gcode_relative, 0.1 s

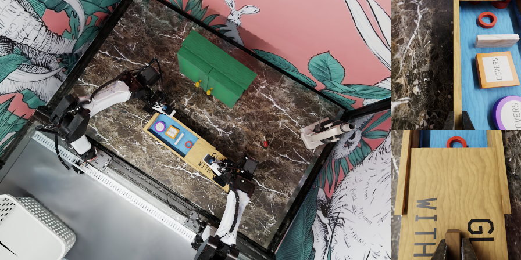R 240 -180 86, 6 61 -79, 100 -9 0, 13. L 319 99 80, -6 -71 -70, -100 8 0, 8. Camera 203 -116 1229, 10 7 -99, 53 -85 0

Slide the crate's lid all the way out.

T1 G91 G1 X1.1 Y-0.1 Z-0.9 A0.0 B-0.2 C0.0 S0.8
T2 G91 G1 X0.0 Y0.0 Z0.0 A0.0 B0.0 C0.0 S1.5
